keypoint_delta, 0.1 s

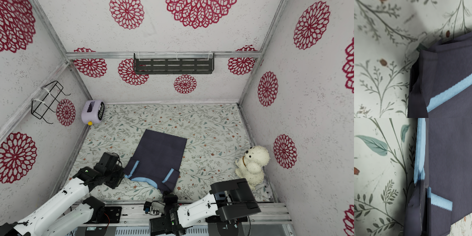R -57 830 211, -29 57 77, 16 -76 63, 12. L -283 812 297, 22 91 35, 38 -41 83, 10. Camera 875, 0 76 65, 100 0 0

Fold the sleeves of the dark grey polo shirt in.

R500501499504489509502494502 L498506498489506491493501497
